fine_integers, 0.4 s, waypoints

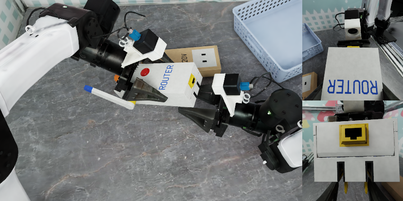R 288 -8 166, 23 97 7, 97 -23 -3, 47. L 307 39 217, -23 -89 -40, -97 25 -1, 72. Camera -1 5 713, 47 11 -88, 6 -99 -9
28783,-834,16637,-13268,-10164,-13935,4683,30685,3921,21652,12691,-16597,8417,7227

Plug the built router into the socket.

28642,-3522,16607,-13871,-10540,-13814,4758,30840,4402,21371,12961,-16553,8318,3157
